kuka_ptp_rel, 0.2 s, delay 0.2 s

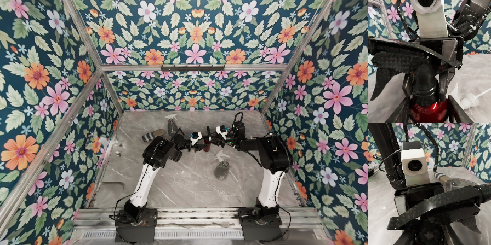R joints 9 118 58 37 -77 -24, 392 -82 135, 6 99 -9, 100 -6 3, 30. L joints -30 139 67 81 51 0, 390 -72 109, 14 -99 7, -98 -15 -11, 47. Camera -113 69 903, 64 0 -77, -1 -100 0

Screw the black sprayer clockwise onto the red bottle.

R: PTP_REL {A1 0.26, A2 -1.23, A3 -1.08, A4 -4.61, A5 3.54, A6 -1.64}
R: GRIP(20.6)
L: PTP_REL {A1 -0.24, A2 -0.57, A3 -0.91, A4 -0.25, A5 -1.63, A6 0.56}
L: GRIP(36.9)
